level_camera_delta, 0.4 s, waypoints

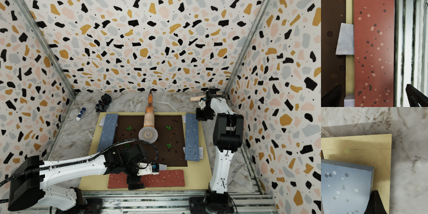R 250 840 592, -20 96 19, 98 20 -3, 0. L -74 796 236, 41 91 0, 3 -1 -100, 94. Camera 897, 1 77 64, 100 -1 0

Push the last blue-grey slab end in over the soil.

R472495498500497504500 L500500500500500500501
